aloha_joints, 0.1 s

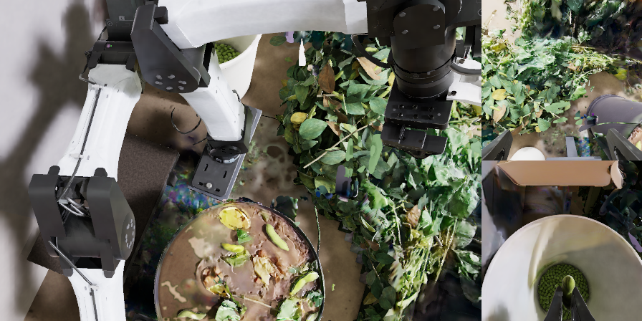R joints 108 145 127 -18 22 14, -150 431 321, 12 83 -54, 99 -14 1, 11. L joints 14 77 96 -83 6 12, 277 277 494, 45 0 -89, -1 -100 0, 95. Camera 119 20 962, -10 25 -96, 94 35 -1
[0.237, 1.352, 1.680, -1.450, 0.108, 0.213, 1.00, 1.891, 2.525, 2.221, -0.318, 0.383, 0.244, 0.11]

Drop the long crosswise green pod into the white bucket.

[0.237, 1.352, 1.680, -1.450, 0.108, 0.213, 1.00, 1.884, 2.541, 2.226, -0.281, 0.398, 0.238, 0.10]
